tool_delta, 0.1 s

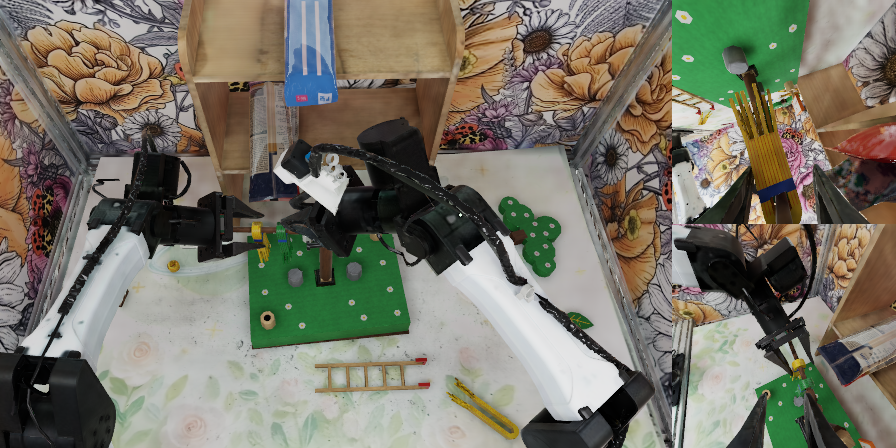R -52 572 372, -82 50 28, 32 0 95, 30. L -127 715 429, 78 57 27, -6 -35 93, 47. Camera 926, 1 85 53, 100 -1 0

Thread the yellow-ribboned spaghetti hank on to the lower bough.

R500500500500500500499 L501493490503500500501
